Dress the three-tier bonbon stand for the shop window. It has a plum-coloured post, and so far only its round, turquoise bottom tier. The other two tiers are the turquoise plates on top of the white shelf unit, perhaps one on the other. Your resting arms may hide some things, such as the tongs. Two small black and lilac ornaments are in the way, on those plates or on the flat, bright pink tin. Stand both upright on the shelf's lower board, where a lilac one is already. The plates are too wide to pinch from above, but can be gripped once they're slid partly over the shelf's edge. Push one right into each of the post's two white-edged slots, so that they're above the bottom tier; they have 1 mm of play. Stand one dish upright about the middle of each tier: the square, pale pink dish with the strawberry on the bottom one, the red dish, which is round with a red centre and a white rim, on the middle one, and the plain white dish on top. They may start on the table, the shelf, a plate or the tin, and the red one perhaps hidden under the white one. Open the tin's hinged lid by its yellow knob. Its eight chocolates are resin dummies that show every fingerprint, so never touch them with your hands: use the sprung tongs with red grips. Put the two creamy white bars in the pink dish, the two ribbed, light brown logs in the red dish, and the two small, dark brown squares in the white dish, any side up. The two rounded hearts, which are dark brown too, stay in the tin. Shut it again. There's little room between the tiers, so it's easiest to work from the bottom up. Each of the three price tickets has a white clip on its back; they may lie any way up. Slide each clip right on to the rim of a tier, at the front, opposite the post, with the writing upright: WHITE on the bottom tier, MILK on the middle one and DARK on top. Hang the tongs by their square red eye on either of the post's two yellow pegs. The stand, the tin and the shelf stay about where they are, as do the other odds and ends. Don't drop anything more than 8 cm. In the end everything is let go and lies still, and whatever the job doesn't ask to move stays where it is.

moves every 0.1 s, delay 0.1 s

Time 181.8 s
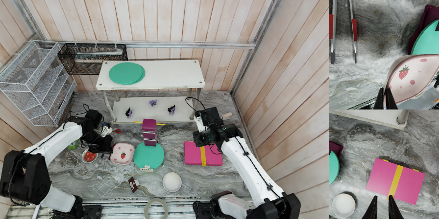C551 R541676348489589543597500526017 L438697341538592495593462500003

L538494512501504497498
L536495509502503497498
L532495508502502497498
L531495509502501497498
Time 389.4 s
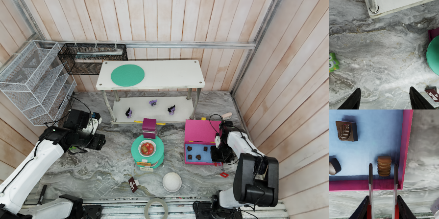C551 R568710334499600496600500491040 L423677346510590543597501476069

hold
R500500499500500501494
R500500499500500501494
R500499499500500501488
R500499500500499500488
R500499500500499500488
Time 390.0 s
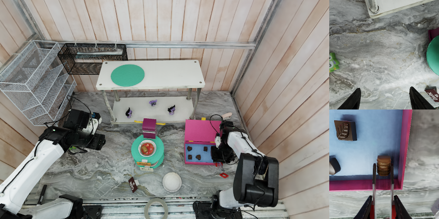C551 R568711333499600496600501491030 L423677346510590543597501476069

R500499500500499500488
R500499500500500500494
R500499500500500500494
R500499500500500500494
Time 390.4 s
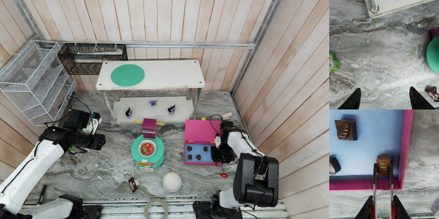C551 R568711333499600496600501491030 L423677346510590543597501476069

R500499500500500500504
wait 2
R499489497499500500500
R498479493497500501500
R496469494
R494464498500500501500
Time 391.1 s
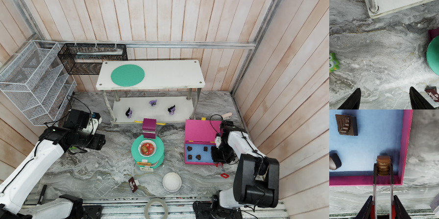C551 R568707332498600494600501491030 L423677346510590543597501476069

R483463497503498501500
R471464494504497502500
R457464495507495502500
R451463498510495502500
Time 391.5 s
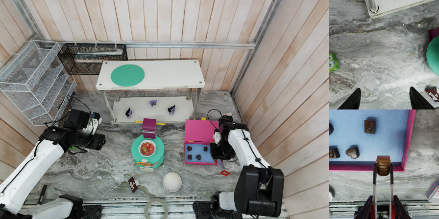C551 R560696332498600499600502498030 L423677346510590543597501476069

R452466501510496502500
R457470502510497503500
R463475504509499502500
R464477505509498502500
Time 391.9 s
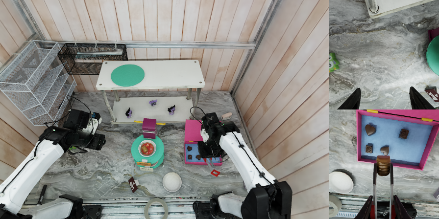C551 R545687332495599509599504510030 L423677346510590543597501476069

R463476506510497502500
R463476508511497502500
R462476509512497502500
R461477510513497502500
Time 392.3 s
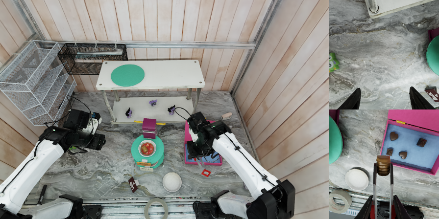C551 R532681331491598515598506521030 L423677346510590543597501476069

R460478511513496502500
R473484512510499502500
R471486515510499502500
R466486515511498503500
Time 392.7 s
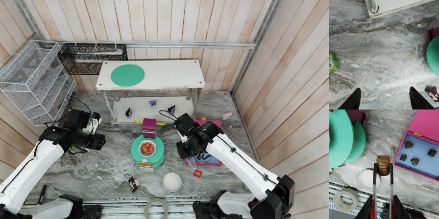C551 R522676330488597520596506529030 L423677346510590543597501476069

R455483515513495503500
R463485515511497504500
R463488516511497504500
R460491517510496503500
